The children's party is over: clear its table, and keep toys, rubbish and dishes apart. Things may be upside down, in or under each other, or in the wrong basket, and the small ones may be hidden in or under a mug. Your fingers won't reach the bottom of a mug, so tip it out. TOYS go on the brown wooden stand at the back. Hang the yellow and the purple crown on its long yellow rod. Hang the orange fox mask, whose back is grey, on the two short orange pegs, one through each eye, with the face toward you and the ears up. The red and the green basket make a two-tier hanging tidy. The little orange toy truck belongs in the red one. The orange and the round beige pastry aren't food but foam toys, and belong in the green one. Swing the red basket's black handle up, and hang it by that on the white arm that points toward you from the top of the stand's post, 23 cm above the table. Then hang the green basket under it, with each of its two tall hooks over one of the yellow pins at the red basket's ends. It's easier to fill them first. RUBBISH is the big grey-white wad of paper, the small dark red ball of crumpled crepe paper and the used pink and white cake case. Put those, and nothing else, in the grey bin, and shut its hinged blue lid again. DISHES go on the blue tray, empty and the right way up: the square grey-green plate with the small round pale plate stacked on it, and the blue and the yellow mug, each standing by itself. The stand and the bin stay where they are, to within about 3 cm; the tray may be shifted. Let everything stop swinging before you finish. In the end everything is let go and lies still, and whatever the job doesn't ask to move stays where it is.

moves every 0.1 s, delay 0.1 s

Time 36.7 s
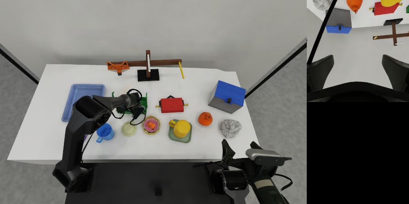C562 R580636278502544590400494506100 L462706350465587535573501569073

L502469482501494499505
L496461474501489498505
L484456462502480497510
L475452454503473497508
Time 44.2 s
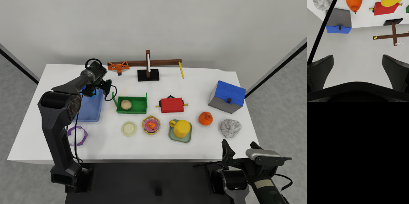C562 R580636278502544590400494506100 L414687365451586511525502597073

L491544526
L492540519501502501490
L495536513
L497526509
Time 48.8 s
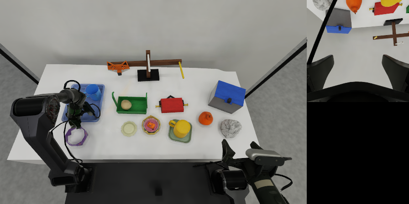C562 R580636278502544590400494506100 L394700315458586472445500584030

L502500496
L502499498
hold
hold
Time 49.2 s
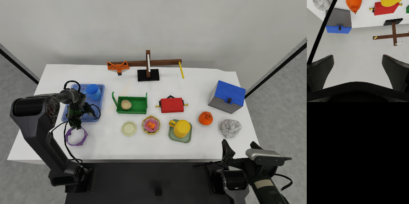C562 R580636278502544590400494506100 L395700314459586471444501583030

hold
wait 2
L495511496
L490522493
L488527491
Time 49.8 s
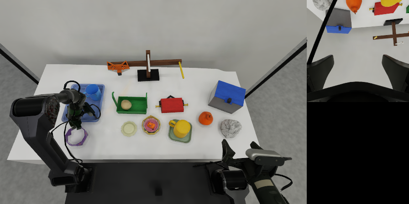C562 R580636278502544590400494506100 L395701314459587472444500583030

L487526492
L491517496499501500471
L494509498499501500471
L497505499500501500486
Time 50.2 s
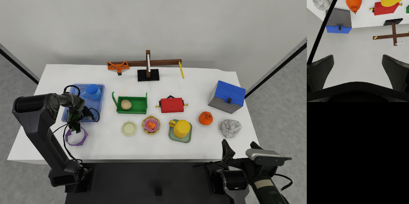C562 R580636278502544590400494506100 L391707311459587471443501582009

L498504499
L498504500
L498504499
L499495500
L499486500
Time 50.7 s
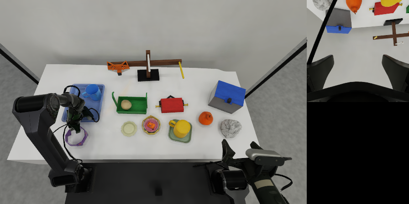C562 R580636278502544590400494506100 L391707312459587472444500583003

L500478499
L500472499
L500478496
L500486496
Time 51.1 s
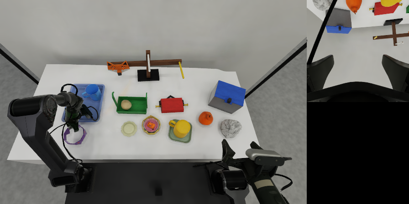C562 R580636278502544590400494506100 L391702312459587474445499583003

L500492497
L499494498
L499494498
L499494498
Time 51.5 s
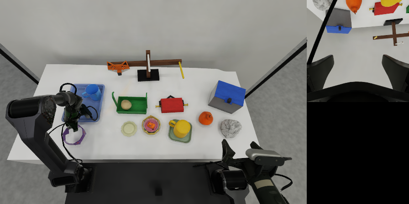C562 R580636278502544590400494506100 L391701312459587473445500583003

L500495499
L500497500
L500498501
L500499502
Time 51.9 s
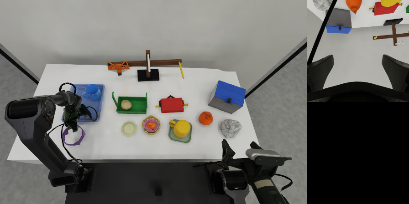C562 R580636278502544590400494506100 L391700311459587471444501583003

L500500502
hold
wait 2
L506489502503499500498
L513477503506498500498
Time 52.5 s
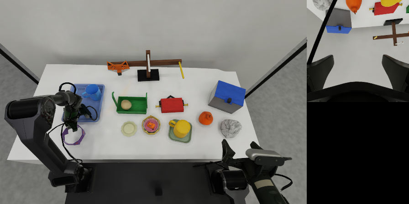C562 R580636278502544590400494506100 L391699311459587472444500583003

L525458503512495499498
L534445501515493498498
L542442499517490495498
L547444498517489492498
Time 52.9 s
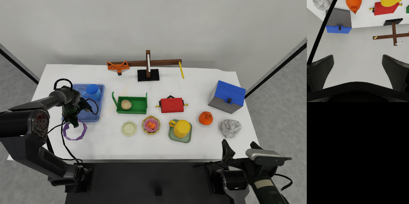C562 R580636278502544590400494506100 L398684315461591484440488579003

L552456504517489487498
L556465511517489484498
L564476522517490479498
L569483529517490476498
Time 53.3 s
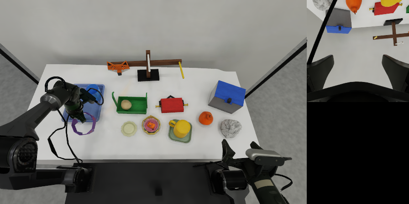C562 R580636278502544590400494506100 L415669317475597499429483568003

L573488535517491475498
L575490539518492474498
L576490541518492474498
L577490540517492474498
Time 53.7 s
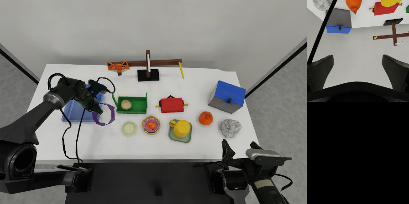C562 R580636278502544590400494506100 L438665326501599514419492559003

L578488537515491473498
L578485535514490473498
L578482532512489472498
L578480530510488471498
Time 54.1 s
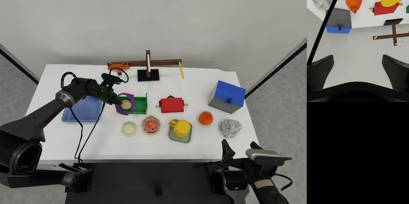C562 R580636278502544590400494506100 L463662336526592529415508551003

L577477527509487470498
L576475524507485470498
L574473522505481469498
L572473521503478468498
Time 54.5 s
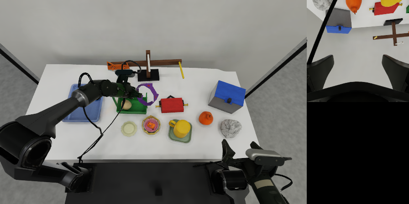C562 R580636278502544590400494506100 L488656343548578541414531541003

L569473519501475466498
L567473518500473464498
L564476515499474463499
L562479512499475462498
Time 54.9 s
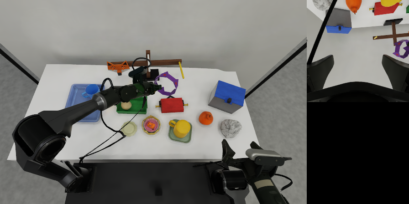C562 R580636278502544590400494506100 L512650347559559555423560519003

L553489511499477466499
L544498511499479469499
L535517514500479475499
L530532518500478480498
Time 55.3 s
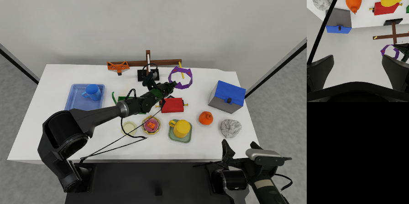C562 R580636278502544590400494506100 L530650350561540568445584500003

L526548520501478485498
L523558521501478488498
L521558524501481490498
L520554526502484491498
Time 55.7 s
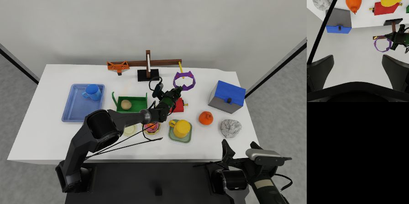C562 R580636278502544590400494506100 L539668355549534580459590487003

L514542534502488493498
L509532540503491494498
L501519554503494496498
L495512564503496498498
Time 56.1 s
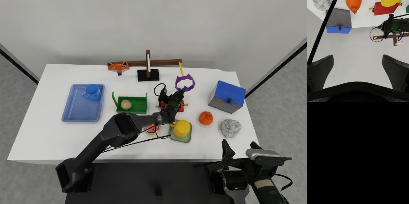C562 R580636278502544590400494506100 L545685366542531585468593482003

L491507564503498500498
L491505559
L495511543
L499517529
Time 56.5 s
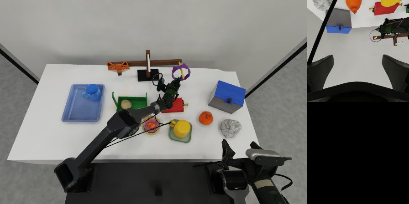C562 R580636278502544590400494506100 L543689387540528587471594483003

L501521515
L501521507
L500513502
L499505501
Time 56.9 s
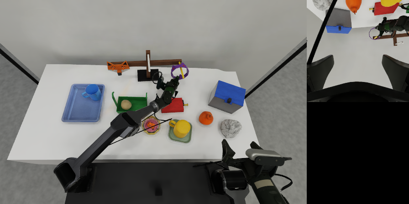C562 R580636278502544590400494506100 L543696393541529587470594482003

L499499501501499500527
L499496502502499500527
L499496502502499500518
L499498501
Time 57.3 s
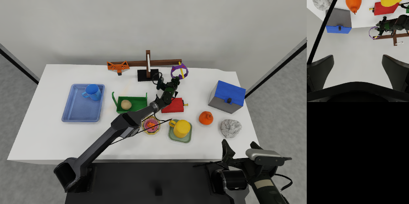C562 R580636278502544590400494506100 L543696393541529587470594483027

hold
L498501501
L498500501
hold
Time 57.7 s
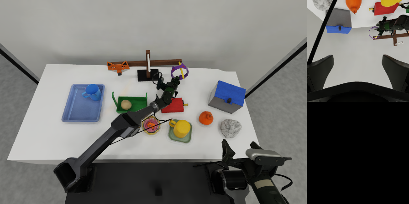C562 R580636278502544590400494506100 L543696393541529587470594483028

hold
hold
hold
hold
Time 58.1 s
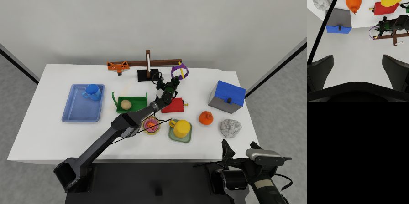C562 R580636278502544590400494506100 L542696393540528587470594483028

L499499497
L498498494
L497498491
L497495489
L496493485
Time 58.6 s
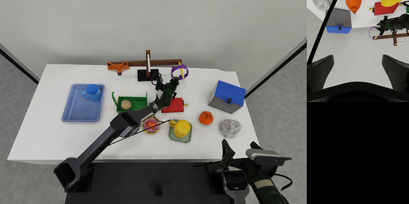C562 R580636278502544590400494506100 L541697391539529587469594483028

L496492483
L497487475497503498500
L498482468495505497500
L509473462486512494500
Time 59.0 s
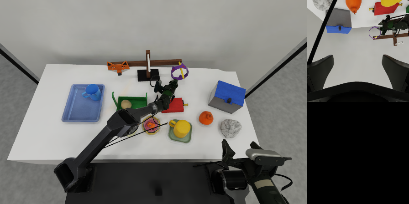C562 R580636278502544590400494506100 L539695385541531586469593482028

L519466459479518493500
L523464452470522495500
L520465446465525498500
L509471439464524502500
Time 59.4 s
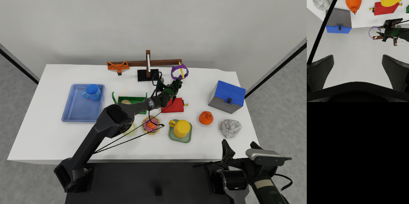C562 R580636278502544590400494506100 L545682372558545568470589467028

L499476434463523504500
L483487433465518509500
L472494433468515513500
L458504434469510517500
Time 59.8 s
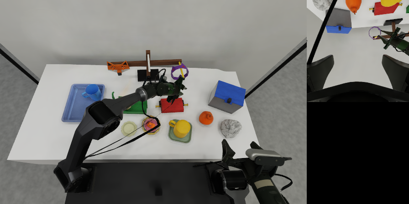C562 R580636278502544590400494506100 L545672353567566532456571445028

L448512435470506520500
L440521439472502521496
L437526443474499522500
L436532447477496521500
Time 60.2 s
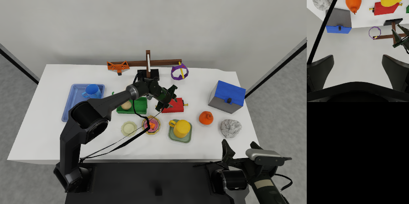C562 R580636278502544590400494506100 L526675331550586503439538430026

L435536450480494520500
L441539457484493518500
L447540464487492515500
L455542471490492512500
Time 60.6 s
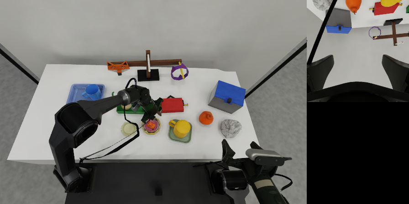C562 R580636278502544590400494506100 L509684319534594491438515423025

L460543477493491510500
L469534482496492508500
L474527485496494507500
L483517489497496504500
